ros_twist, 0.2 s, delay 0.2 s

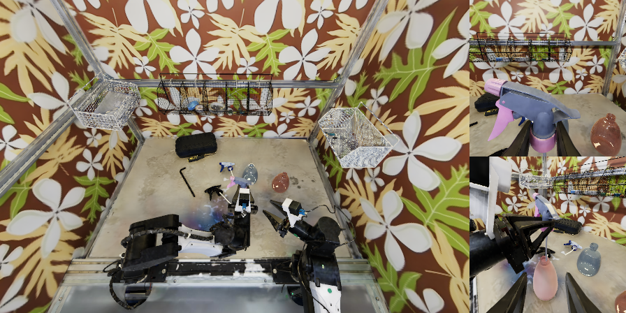R 174 -183 225, 64 76 -9, 77 -64 -1, 44. L 243 -89 247, 99 -7 13, -6 -100 -3, 29. Camera -48 -54 797, 62 -1 -78, 0 -100 1

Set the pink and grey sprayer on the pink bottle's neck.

right_twist: {linear: {x: 0.000, y: 0.000, z: 0.000}, angular: {x: 0.00, y: 0.00, z: 0.00}}
right_gripper: {position: 0.044}
left_twist: {linear: {x: -0.005, y: -0.007, z: -0.060}, angular: {x: 0.00, y: 0.04, z: -0.02}}
left_gripper: {position: 0.000}
